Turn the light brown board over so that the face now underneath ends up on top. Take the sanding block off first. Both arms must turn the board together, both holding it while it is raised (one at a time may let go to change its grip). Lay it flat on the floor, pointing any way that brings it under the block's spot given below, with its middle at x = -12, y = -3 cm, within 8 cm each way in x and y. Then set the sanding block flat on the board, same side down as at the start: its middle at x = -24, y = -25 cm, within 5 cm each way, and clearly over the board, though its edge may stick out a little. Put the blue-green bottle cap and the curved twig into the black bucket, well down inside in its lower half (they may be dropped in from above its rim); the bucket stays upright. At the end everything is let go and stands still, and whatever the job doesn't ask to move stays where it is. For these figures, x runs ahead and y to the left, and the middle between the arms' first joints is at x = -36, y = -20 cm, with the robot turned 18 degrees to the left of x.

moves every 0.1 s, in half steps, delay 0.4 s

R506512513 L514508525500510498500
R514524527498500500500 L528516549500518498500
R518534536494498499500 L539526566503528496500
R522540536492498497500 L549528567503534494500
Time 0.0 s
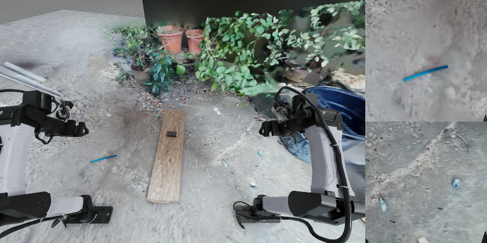C548 R604633351501588547600500498092 L383631350496588547600505500092

R524540535492496497500 L556530562503538492500
R525540533495496495500 L560532561504540490500
R527540533493494495500 L565536558502540490500
R525540533493494495500 L570534555502542488500
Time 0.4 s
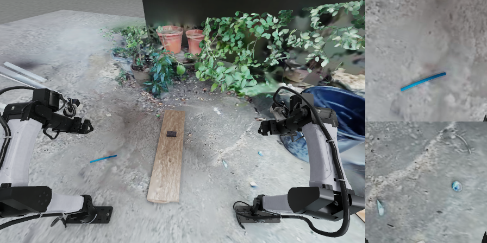C548 R605637356501590544600500498092 L387634359500588548599505490092

R529540533493494495500 L574534553504542489500
R529542531493494495500 L574534551504542489500
R529542531492494497500 L577534548504542489500
R529542531492494497500 L577534546504542489500
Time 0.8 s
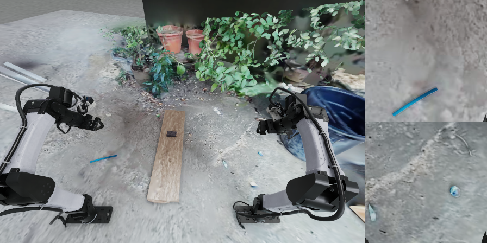C548 R608644362501591541600499500092 L396639369512587548596502472092

R529542531492494497495 L580530544506542487500
R529540531493494495495 L582526543508542487500
R529538533495494495494 L585524539508542487500
R531536534495494495500 L587522537508544487500
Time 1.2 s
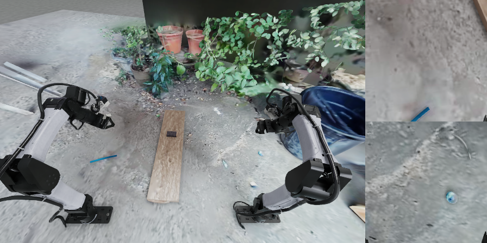C548 R612651367501593536600498503092 L406646378525585546589499454092

R535534534495494495494 L587516537511542486500
R536532537497492495500 L589510540515542484500
R537524543499492494494 L591508536515542484500
R535522543501492494500 L592508534513542484500
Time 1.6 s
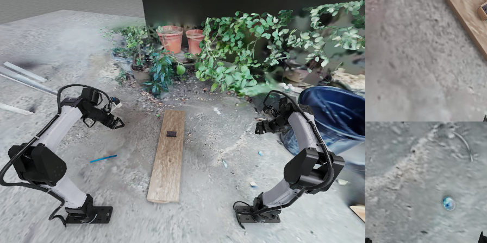C548 R615660371500595531600498506085 L418653384537584540578496437092

R535522543501492494495 L592510532513542484500
R538524541499494494500 L592510530515540482500
R540526541499494494494 L593510526515540482500
R540526541501494496500 L594510520513540482500
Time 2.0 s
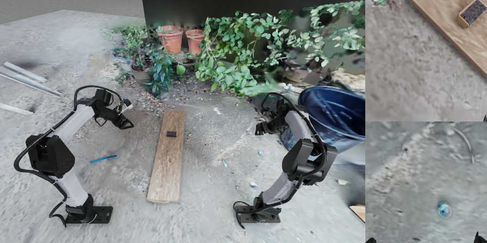C548 R619668376499597526600498509077 L430658389549580535564495423092

R540528541501492496494 L596512519513540482500
R538526541501492496500 L596512519514540480500
R535528543499492496495 L595514514514540480500
R536528541499492496500 L595514512514540480500
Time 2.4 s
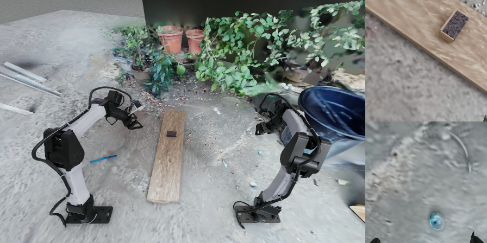C548 R623675380499598522599499512070 L443663393559576528548495413092

R538530539499492496495 L594514508514540480500
R539532535498492498500 L596514506514540478500
R539534533496492497500 L595516504514538478500
R537536533496492497500 L593520502512538476500
